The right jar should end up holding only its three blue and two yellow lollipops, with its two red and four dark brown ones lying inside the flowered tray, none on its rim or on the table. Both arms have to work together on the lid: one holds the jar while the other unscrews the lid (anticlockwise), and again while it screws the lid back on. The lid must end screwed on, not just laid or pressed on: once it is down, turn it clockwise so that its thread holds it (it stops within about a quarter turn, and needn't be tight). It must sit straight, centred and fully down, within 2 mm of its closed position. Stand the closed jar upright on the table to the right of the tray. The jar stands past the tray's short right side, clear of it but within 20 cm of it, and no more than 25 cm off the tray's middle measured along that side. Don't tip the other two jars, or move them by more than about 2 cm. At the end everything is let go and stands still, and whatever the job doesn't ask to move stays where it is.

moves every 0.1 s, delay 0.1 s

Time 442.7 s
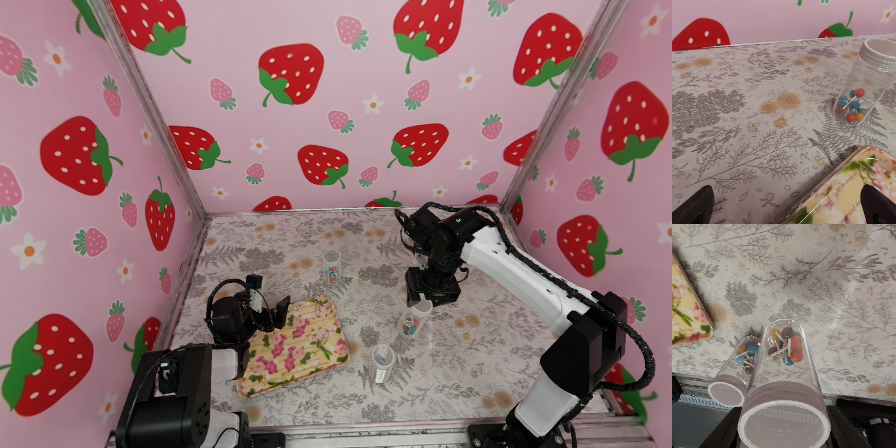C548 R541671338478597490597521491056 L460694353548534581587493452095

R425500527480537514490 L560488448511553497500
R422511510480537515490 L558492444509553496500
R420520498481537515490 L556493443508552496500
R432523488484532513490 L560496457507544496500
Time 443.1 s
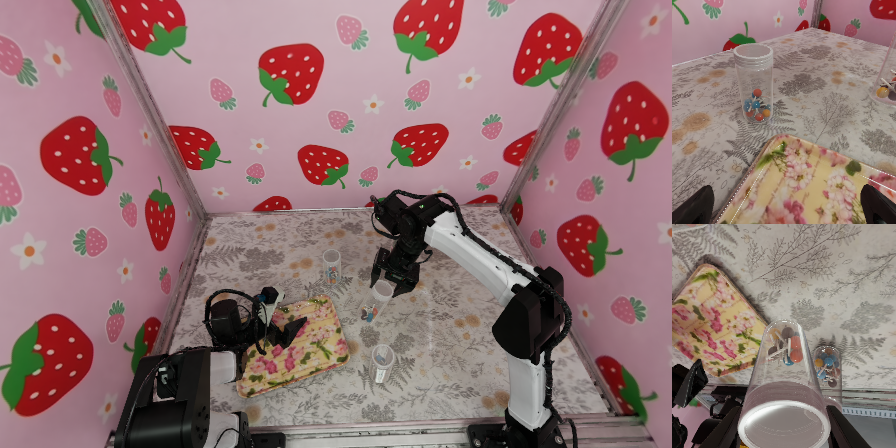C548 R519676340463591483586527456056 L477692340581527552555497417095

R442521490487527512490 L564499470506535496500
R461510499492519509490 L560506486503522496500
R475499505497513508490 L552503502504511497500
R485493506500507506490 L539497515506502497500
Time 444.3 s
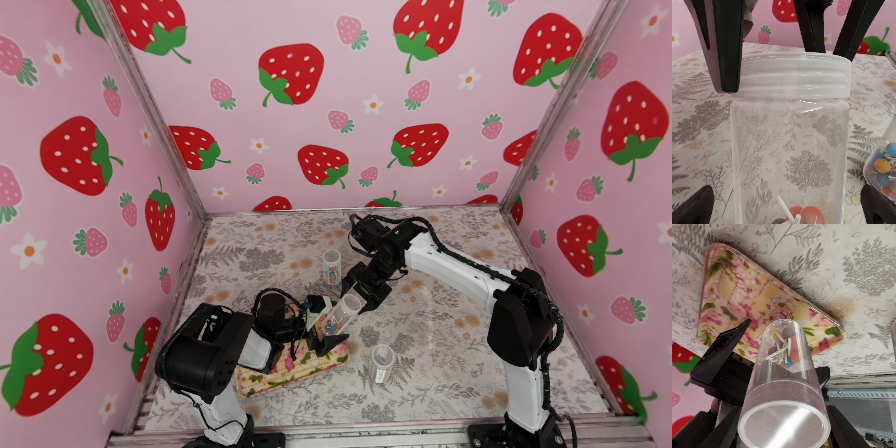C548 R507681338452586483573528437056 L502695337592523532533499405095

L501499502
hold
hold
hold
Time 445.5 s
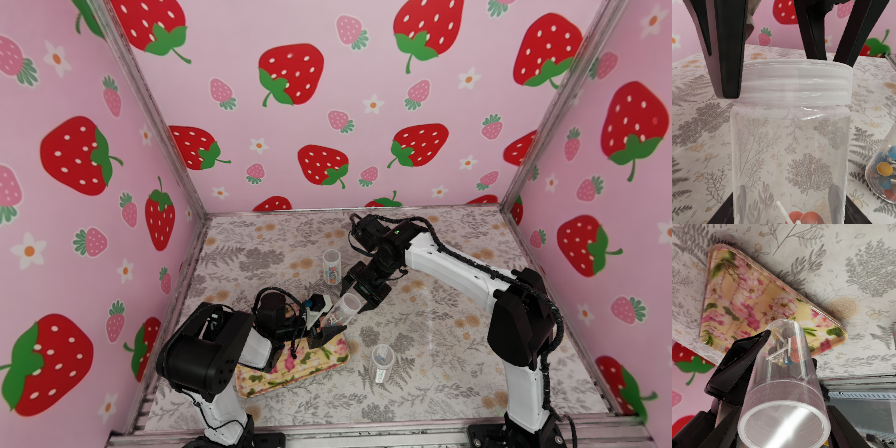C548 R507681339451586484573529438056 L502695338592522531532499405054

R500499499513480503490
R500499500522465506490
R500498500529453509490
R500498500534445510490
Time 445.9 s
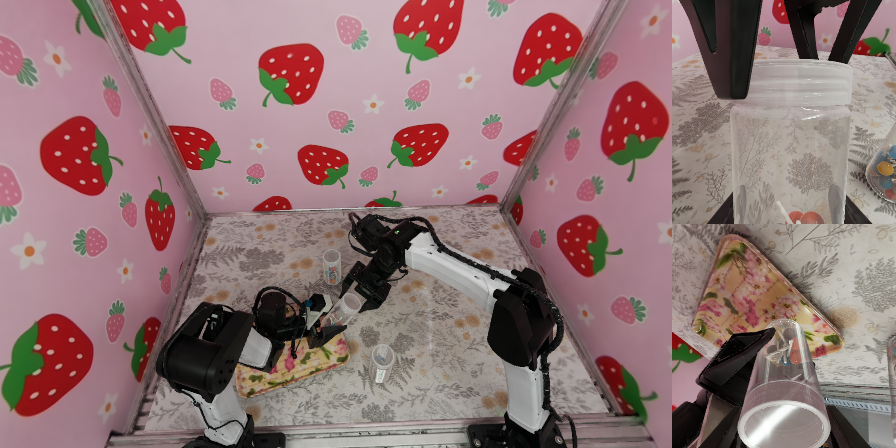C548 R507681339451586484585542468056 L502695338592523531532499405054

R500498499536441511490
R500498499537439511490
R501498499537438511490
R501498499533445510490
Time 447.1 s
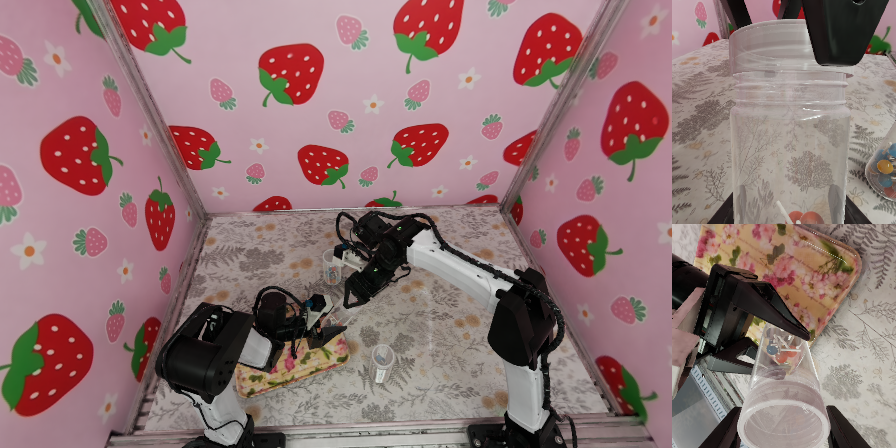C548 R509677340451585484558546567056 L502695338592524532533499406054

R507488500 L500498499
R504495499 L501497498
R501498499 L501497498
R500498501 L501497499
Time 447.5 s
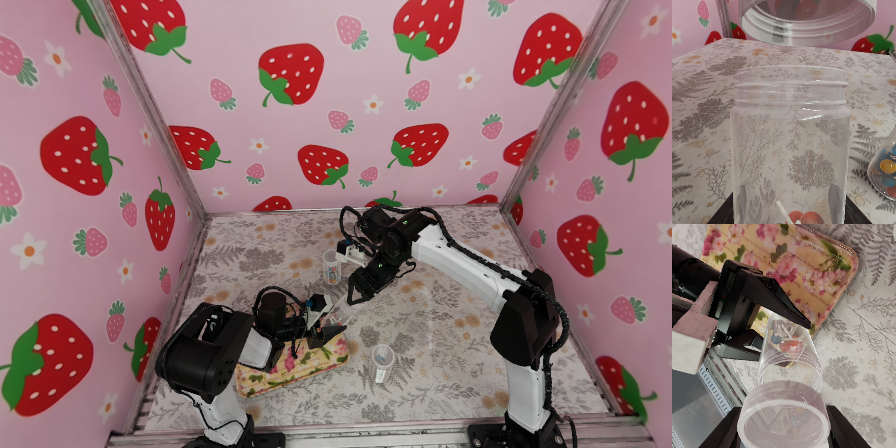C548 R511675340451585483558546567056 L502695338592524532533499406054

R500498502 L501498499
R500498502 L501498499
R500498502 L501498499
hold
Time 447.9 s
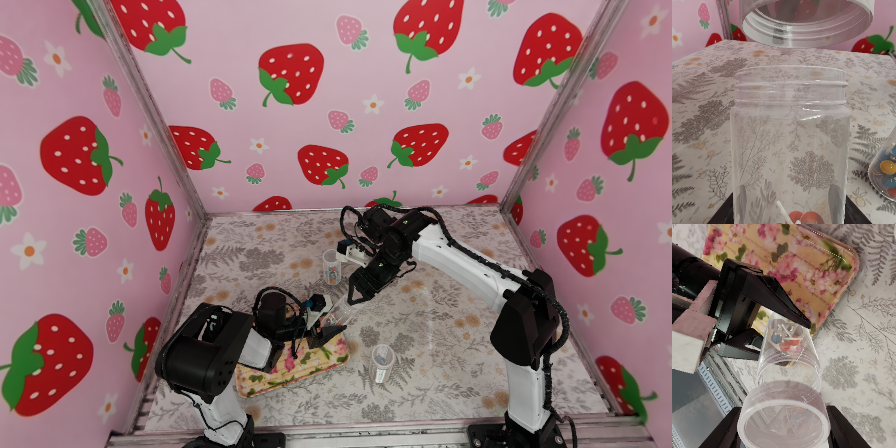C548 R511674340450585483557547567056 L502695338592523532533500406054

hold
hold
hold
hold
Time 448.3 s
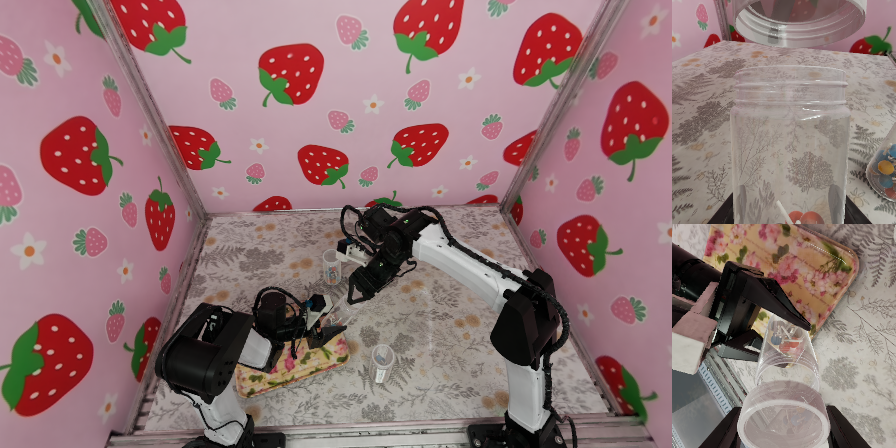C548 R511674340450585483557547568056 L502695337592523531532499405054

hold
R515496503 L496503493490499500490
R530493506 L493505485481499501490
R544511508503500491490 L487511474467498502490
R550533505505500482490 L483518465455497503490
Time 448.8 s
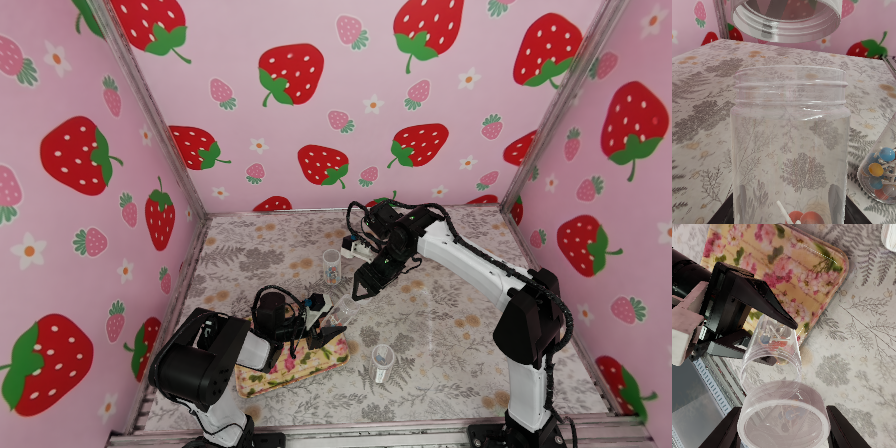C548 R517672344449585486558546567056 L502692335592525529532491406054

R544563500506498471490 L480526459446497505490
R538580500508498465490 L479531454440497505490
R533586506511498463490 L479531451438497505490
R531589509512499462490 L479527451438497505490
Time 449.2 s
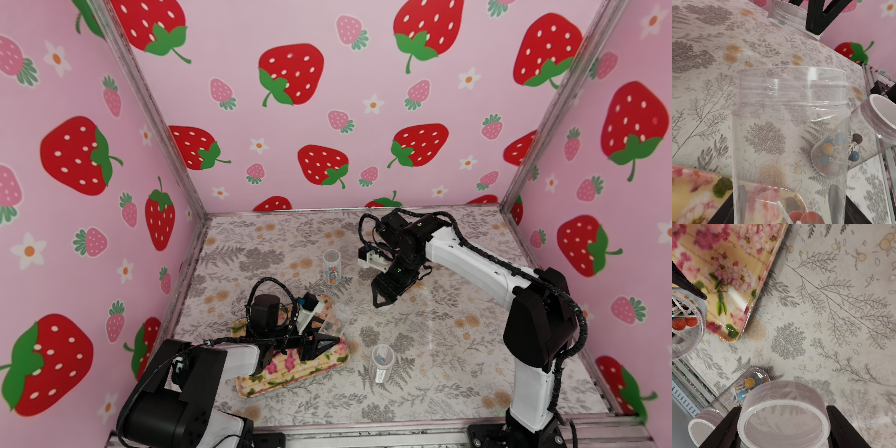C548 R530688342474596491566525571056 L496698325591538518536451421054

R525584511510500470490 L481521451440497504490
R520578510507502478490 L481517450440498503490
R513559509506502487490 L489510458441493503490
R507546507505502492490 L496503467442489504490
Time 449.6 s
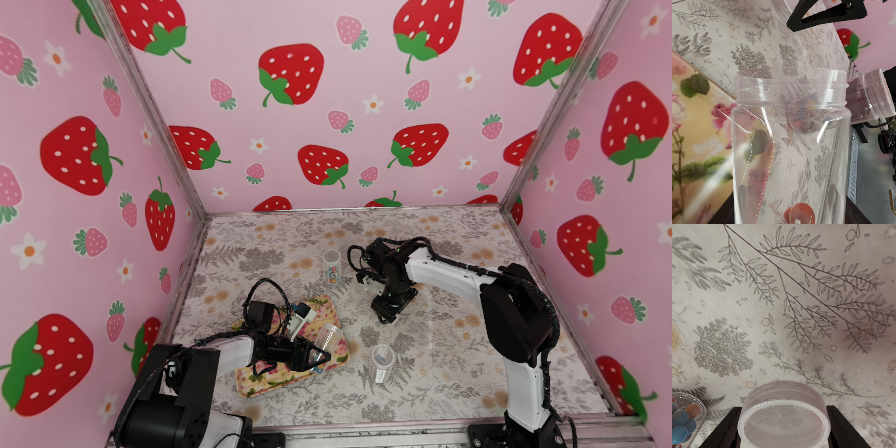C548 R535710345495600498568505573056 L490704314588547499543417464054

R504535504503501495490 L504495480445484505490
R504532500501501495490 L509490491446480506490
R505528497499501495490 L506489496452479507490
R507524495498501494490 L501491499457480508490
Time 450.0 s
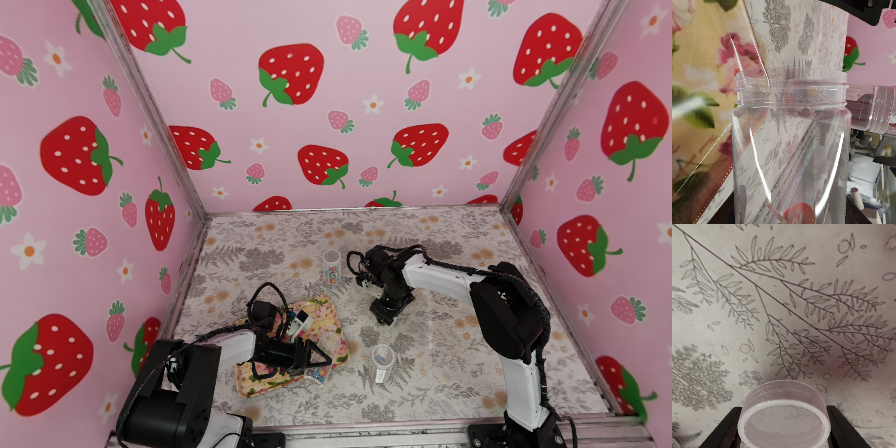C548 R534714347494600502568503573056 L492701311588547493547412504054

R508521494498501494490 L488494497465483508490
R508520493498501494490 L478497494471487508490
R509520492498501493490 L459498487475490507490
R509520492497501493490 L446498481478492507490
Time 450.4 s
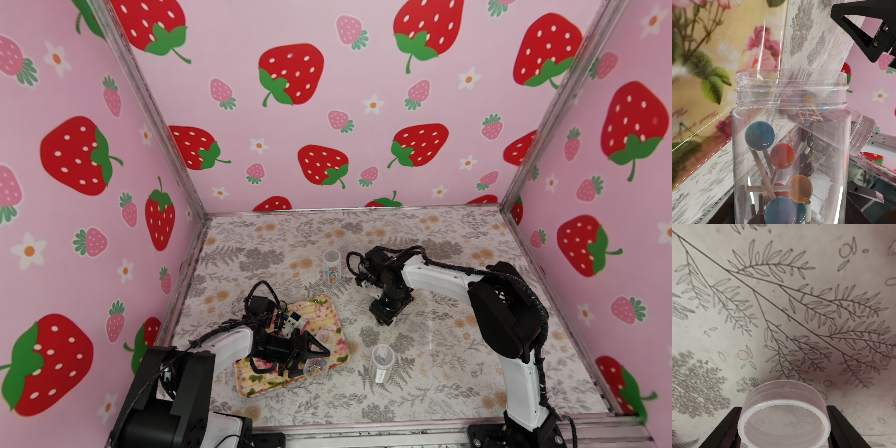C548 R534716347495600502568502573056 L484699314587550498547419536054

R507517493497501494490 L439498472480495506490
R505511495498501496490 L440497462479499505490
R503505496 L450491463474499503490
R503505497 L459485467469498502490
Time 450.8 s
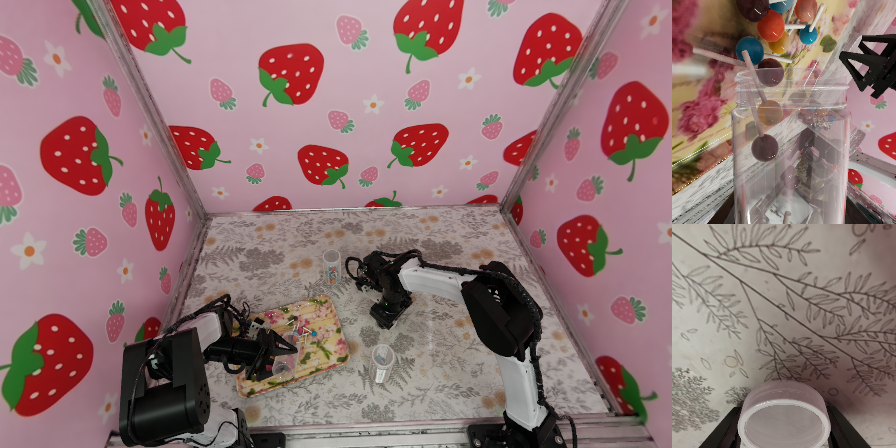C548 R535718346498600501569500573056 L465700312584555504545427552054

R503504496 L473482473468497500490
R503504497 L482481476467495499490
R503504497 L493484477472497497490
R503504497 L500487479477499496490
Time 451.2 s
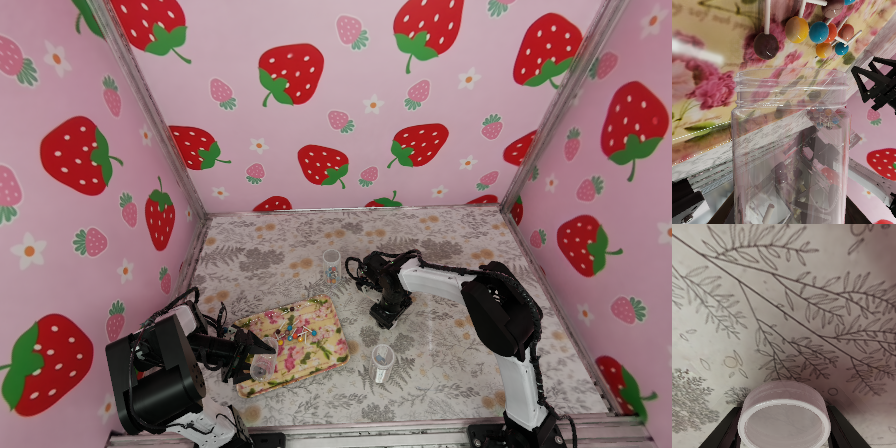C548 R535718346498600502569500572056 L456697310581558499544440567054

R503504497 L504490480482501495490
R503504497 L504491482484501495490
R503504497 L504491484485501495490
R503504497 L504491485486500495490
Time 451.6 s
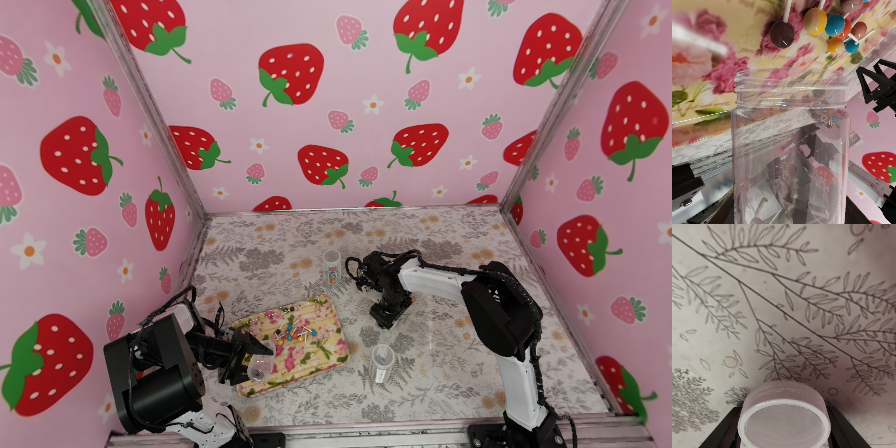C548 R535718346498600502569500572056 L456697309581558496544443569054

R503504497 L504491486488500495490
R503504497 L504491488491500496490
R503504497 L504492491493500497490
R503504497 L503494494495500498490
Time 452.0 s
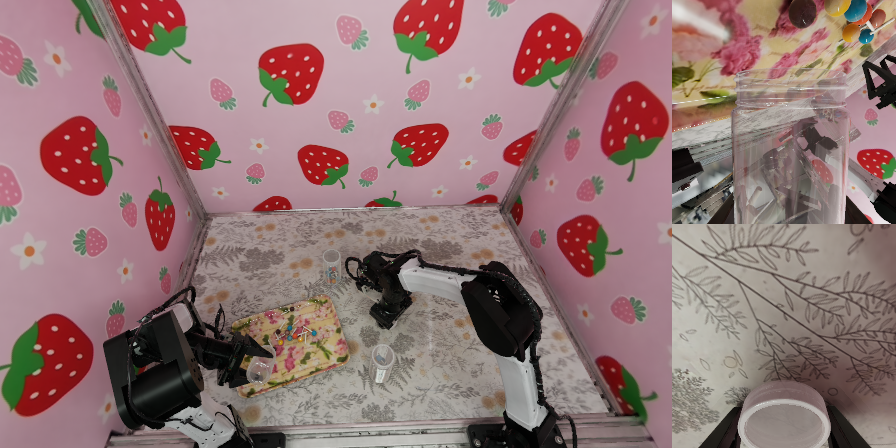C548 R535718346498600502569500572056 L457696306583555492542447573054

R503504497 L502496497497500498490
R503504497 L501498498
R503504497
R503504497
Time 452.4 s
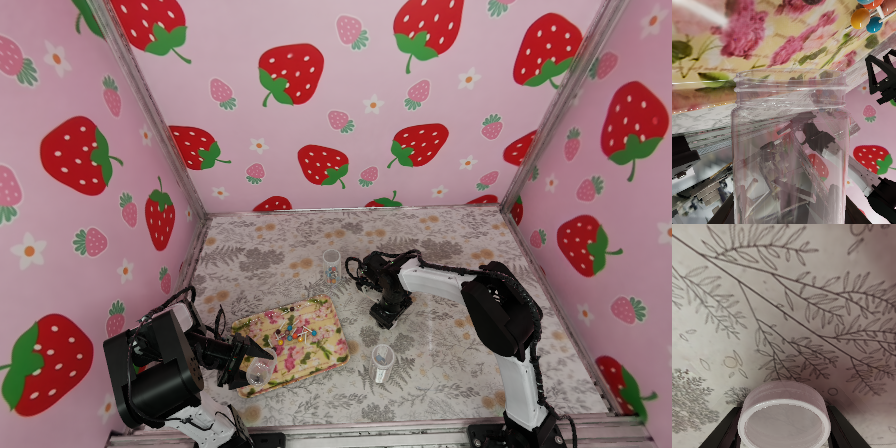C548 R535718346498600502569500572056 L458694305584554490541449575054

R503504497
R503504497
R503504497499500499520 L501497504509505499490
R503504497499500499520 L502493508517511498490
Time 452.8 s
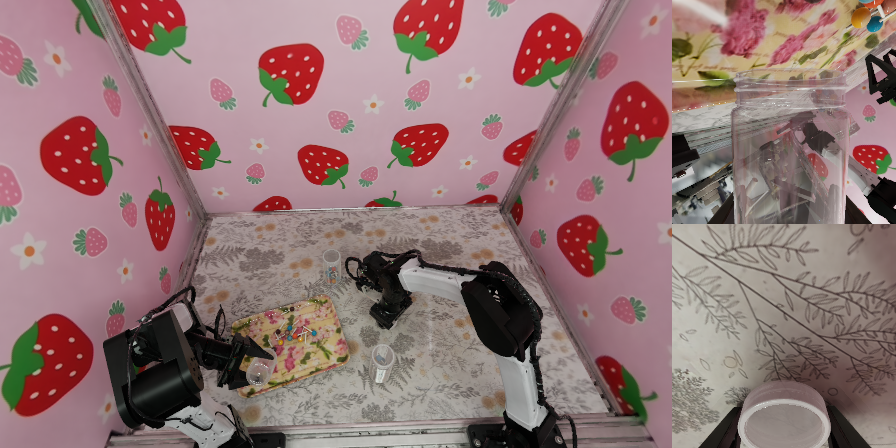C548 R535718346499600502569499572065 L457694306584554490542447573054

R503504497499500499517 L505488517533519497490
R501503496 L508484525545526495490
R500486496 L513489537555528495490
R500469495 L516494548561528494490
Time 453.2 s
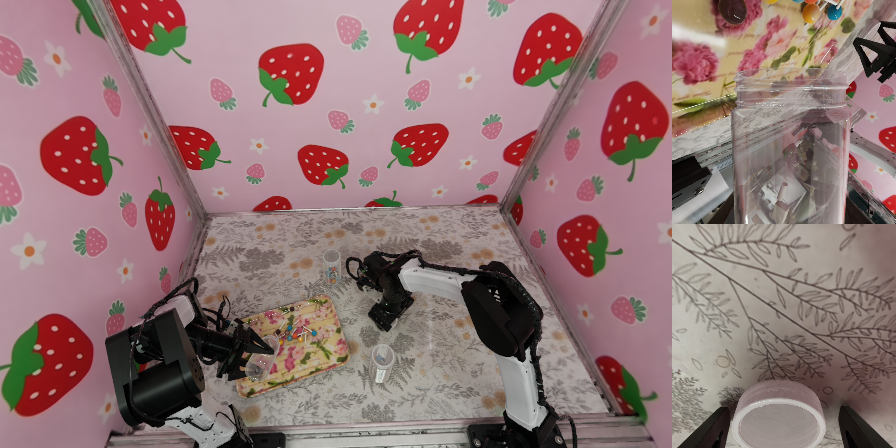C548 R536718346500600501570499572073 L459691313582556491555425536054

R484448492499492501500 L518501557566527494490
R466427494502486503500 L518505565570526493490
R441423495507477507500 L517506569573525493490
R431431489507470508500 L517505572574525493490
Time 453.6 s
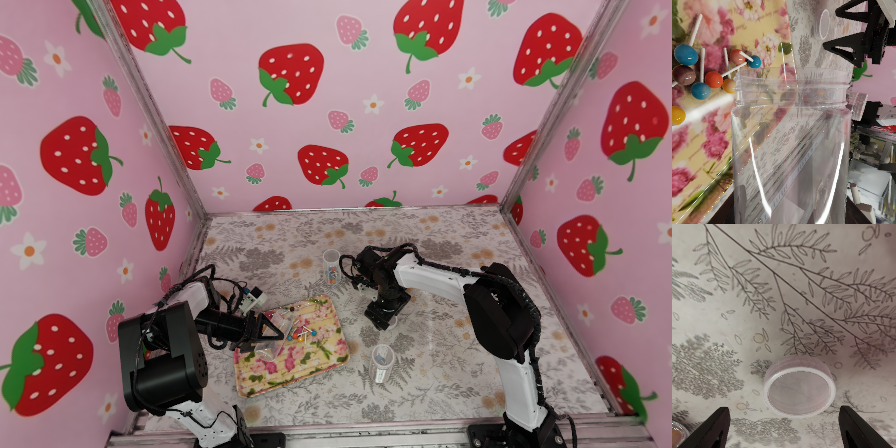C548 R524703344498600503559499581073 L464693328584555500553419475054

R428452482506465506500 L517503573576525493490
R427470481505463504500 L518501574577526493490
R428490483505463504500 L518500573578526492490
R429501485506463505500 L519498572579527492490
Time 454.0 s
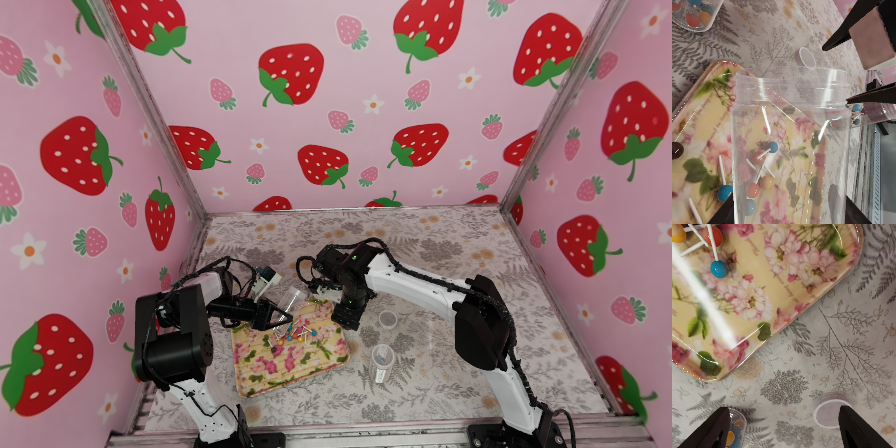C548 R499698337492599506526497596073 L468696346587547511536451420054

R442505490506469506500 L519496568577526492490
R453504494506475506500 L519494564574525492490
R470494501505484507500 L516492551563521493490
R479484506505490507500 L514491540552517493490
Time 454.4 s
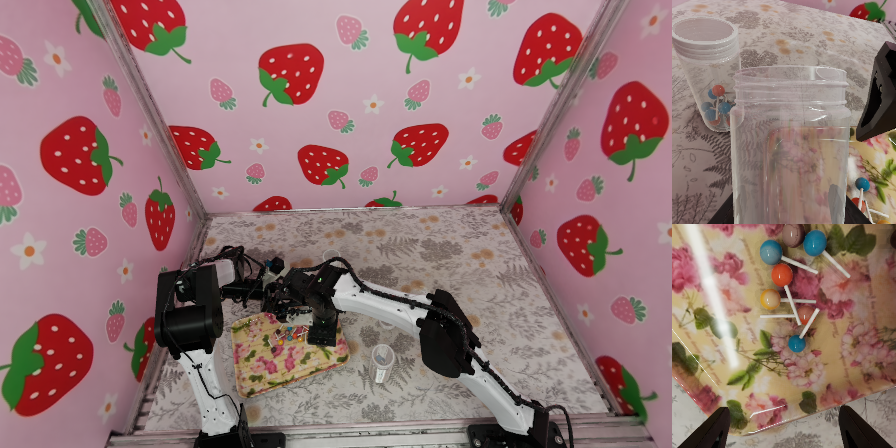C548 R488706331492600505504496600073 L472698362591538514516500401054

R487478509504495508500 L510490523536511494490
R488476509504497508500 L508490514524507495490
R490479508504497507500 L507490508516504495490
R490479508504498507500 L506491507512503496490
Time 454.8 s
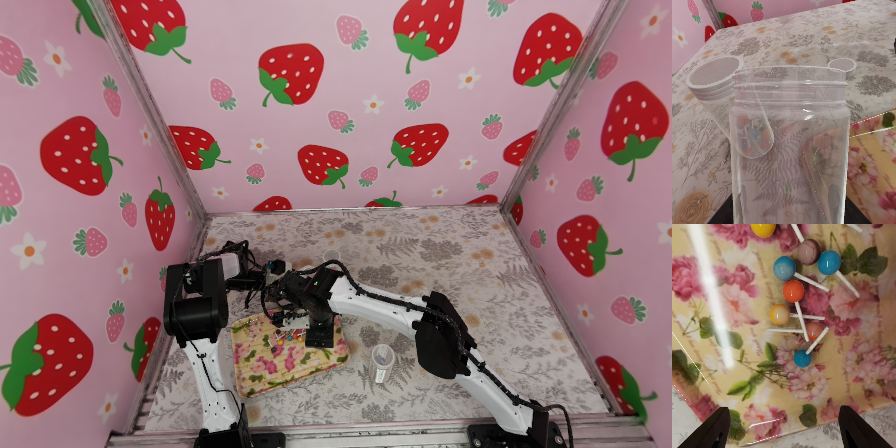C548 R487706332490599505500495600074 L472698366593534515508522403054

R491479508503498506500 L506492507510502496490
R493481506503499505500 L506492507509502496490
R496486504502500504500 L505493506508502496490
R501494500 L503495504505501497490
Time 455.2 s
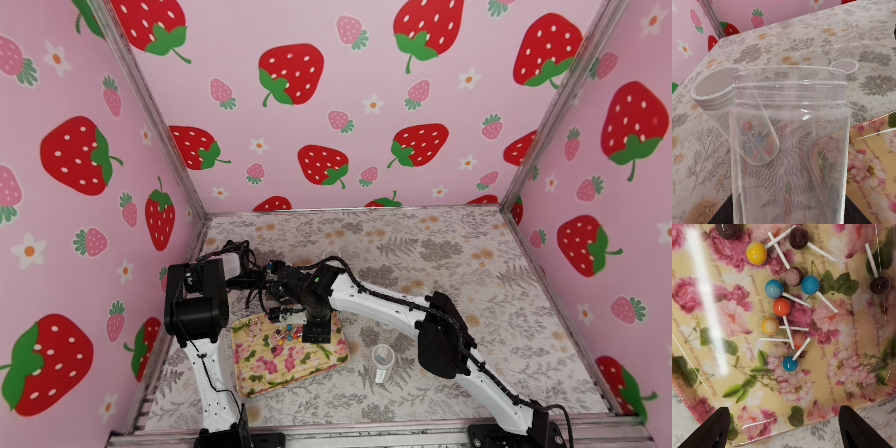C548 R484702334486599508499492600074 L474696367594530516507528404054

R502495499 L501498503503500498490
R502496499
R501496499
R500498499 L500502498
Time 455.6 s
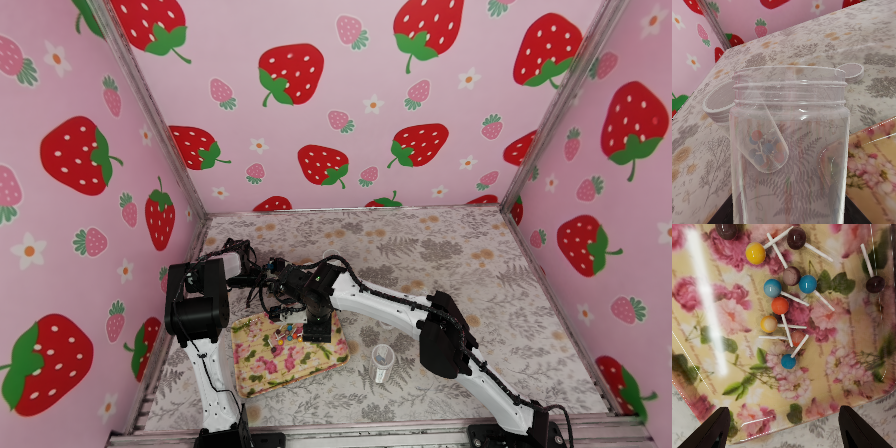C548 R485701334485599508500492600074 L474695368595528517507532406054

L500503498
L500503498
L500502498
L500502498
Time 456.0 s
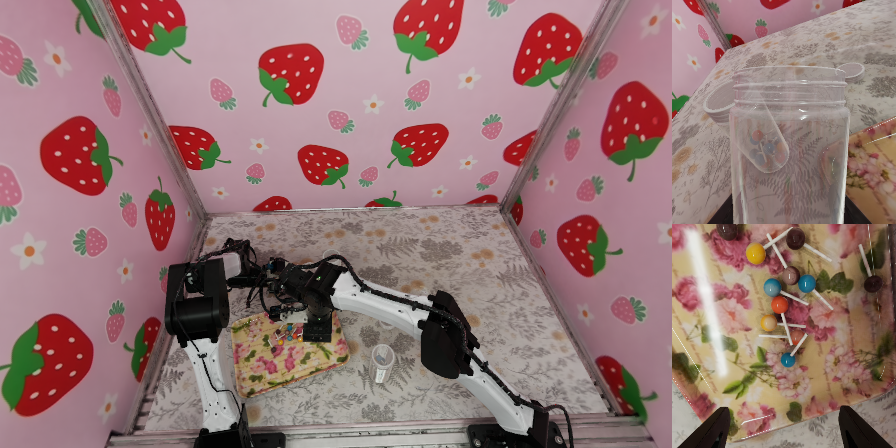C548 R485701334485599508500492600074 L474695368595528517507532405054

L500502498
L500502498
L500501498
hold
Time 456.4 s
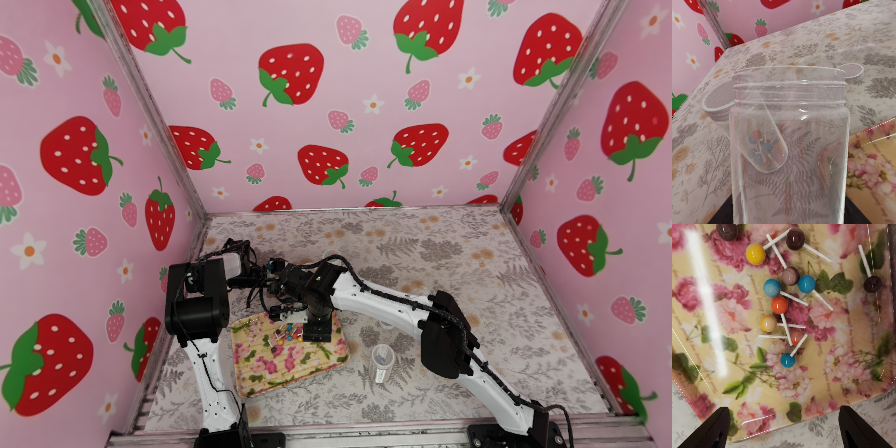C548 R485701334485599508500492600074 L474696368595528516507530405054

hold
hold
hold
R497510503498503498460
R493520506497506497460
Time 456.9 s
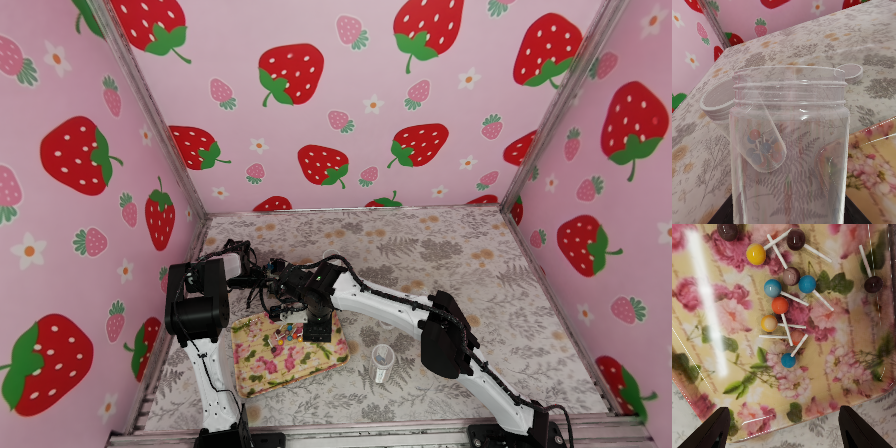C548 R485701334485599508500492600056 L474696368595528516507530405054

R490530508497507498468
R493544507497506497489
R500549503496504495494
R500544503497502496500
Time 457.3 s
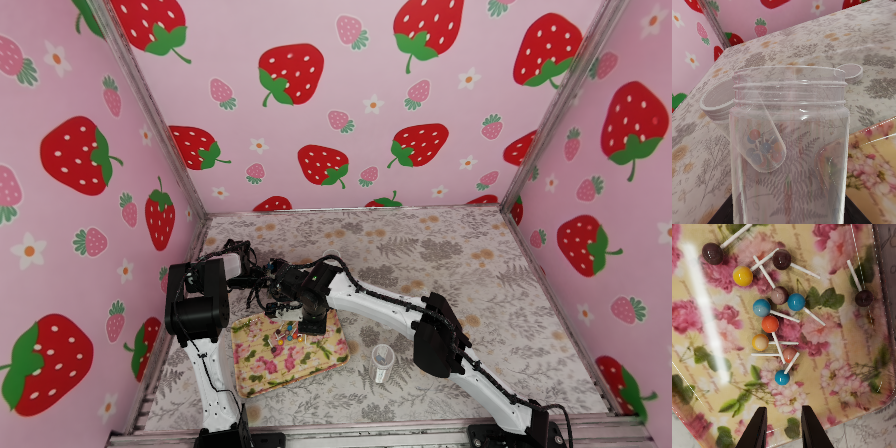C548 R481706335484598508505493600025 L474696368595528516507530405054

R501538502497501496500
R502535501497501496500
R503531501498501495500
R504528501498501495500
